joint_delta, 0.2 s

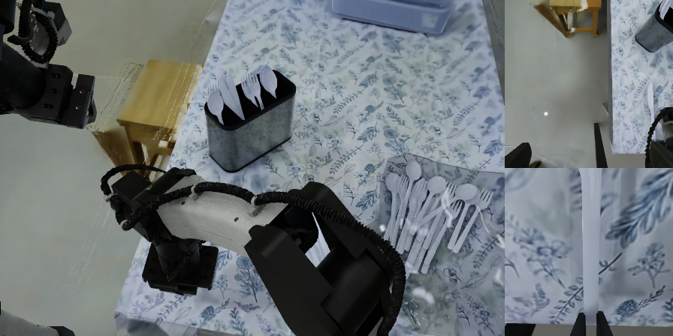R joints 61 115 83 -58 0 57, 182 94 35, 0 1 -100, 7 -100 -1, 9. L joints 13 78 99 -83 5 11, 283 278 303, 48 2 -88, 2 -100 -2, 94. Camera -143 -79 777, 62 13 -78, 20 -98 0

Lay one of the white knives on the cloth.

R508522489523499509491
